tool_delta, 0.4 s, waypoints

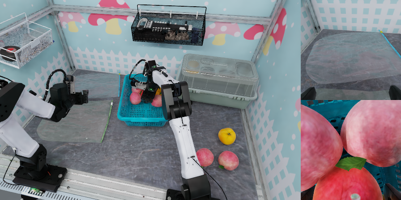R -15 707 786, -23 90 37, 28 -30 91, 88. L -378 625 724, 4 31 95, 100 1 -4, 94. Camera 744, 0 69 73, 100 0 0

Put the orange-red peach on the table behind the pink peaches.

R502499503500500500492 L500500500500500500500
